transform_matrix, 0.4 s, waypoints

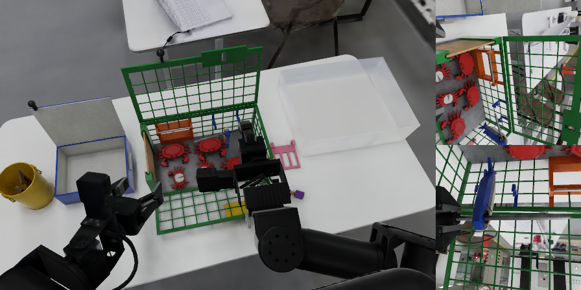R 530 -101 186, 92 -13 -36, 37 2 93, 15. L 443 159 192, 75 -45 -49, -43 -89 16, 76. Camera 153 62 863, 46 -11 -88, -24 -97 0
right matrix: 0.108 0.367 0.924 0.530 0.992 0.022 -0.125 -0.101 -0.067 0.930 -0.362 0.186; gripper: 0.015
left matrix: 0.505 -0.425 0.751 0.443 -0.088 -0.891 -0.445 0.159 0.859 0.159 -0.488 0.192; gripper: 0.076

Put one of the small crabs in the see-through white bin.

right matrix: 0.215 0.366 0.906 0.581 0.975 -0.022 -0.222 -0.136 -0.061 0.930 -0.361 0.141; gripper: 0.000
left matrix: 0.734 -0.278 0.620 0.461 -0.214 -0.961 -0.177 0.175 0.645 -0.003 -0.764 0.192
